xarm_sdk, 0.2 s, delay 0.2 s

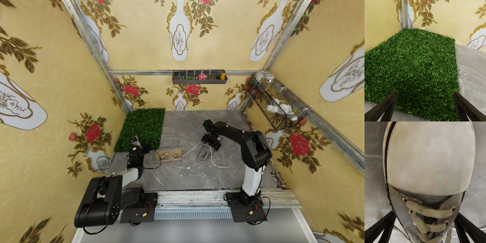R 335 -158 28, 0 -1 -100, -67 -74 1, 92. L 331 347 88, 91 19 -37, 26 -95 17, 92. Camera -51 52 789, 64 0 -77, -1 -100 -1
right.set_servo_cartesian([335.4, -157.9, 27.8, 179.2, -0.4, -41.9])
right.set_gripper_position(850)
left.set_servo_cartesian([331.4, 346.6, 88.0, 155.0, -65.9, 38.6])
left.set_gripper_position(850)

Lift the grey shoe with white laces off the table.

right.set_servo_cartesian([333.8, -157.2, 20.6, 179.7, 0.3, -40.9])
left.set_servo_cartesian([331.4, 346.6, 88.1, 155.0, -65.9, 38.6])
